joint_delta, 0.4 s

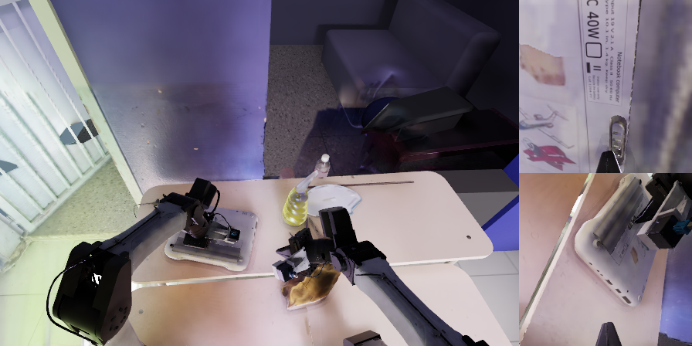R joints 13 63 41 -29 -38 -100, 248 -92 123, 33 72 -61, 66 29 70, 0. L joints -23 98 72 -49 -2 81, 340 126 51, 25 -7 -97, -94 23 -26, 0. Camera -92 -4 800, 68 -5 -73, -5 -100 2

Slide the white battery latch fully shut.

L500498561420493497500
